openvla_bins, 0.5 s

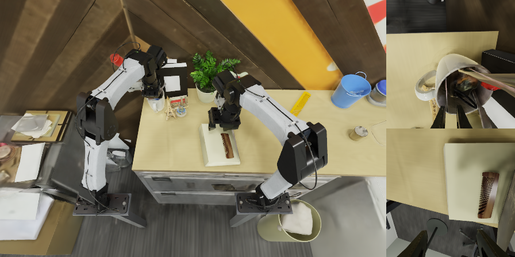R 93 -1 818, -24 49 84, 97 4 25, 59. L -171 -148 939, -4 30 95, 4 -95 30, 15. Camera 875, -1 -49 -87

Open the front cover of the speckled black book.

165 134 139 127 128 127 161 128 128 128 128 129 127 38
